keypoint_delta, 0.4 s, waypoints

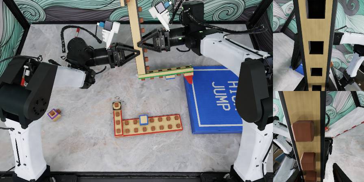R 13 497 435, -99 12 -10, -1 63 78, 51. L -3 514 411, 99 -12 8, -1 -61 -79, 31. Camera 717, 0 89 45, 100 0 0

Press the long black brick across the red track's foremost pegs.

R501490497500499500501503509 L500500500500508511500492489
